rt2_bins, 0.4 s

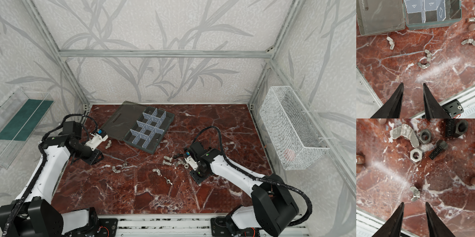R 205 -161 55, 12 9 -99, 61 -79 0, 39. L 266 307 151, 31 -19 -93, -50 -86 0, 34. Camera -118 -62 888, 64 0 -77, 0 -100 0

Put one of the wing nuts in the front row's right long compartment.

0 128 128 128 127 128 127 148 128 128 128 128 128 128 162
